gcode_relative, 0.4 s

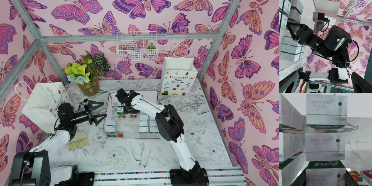R 395 -8 79, 38 -6 -92, -4 -100 5, 50. L 301 150 236, 39 -92 -8, 18 -1 98, 92. Camera -133 -40 919, 62 -1 -78, -3 -100 -1

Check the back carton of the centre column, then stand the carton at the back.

T1 G91 G1 X-0.6 Y0.3 Z2.1 A0.0 B0.0 C0.1 S63.4
T2 G91 G1 X-0.6 Y-0.7 Z1.7 A0.0 B-0.8 C-0.5 S92.4
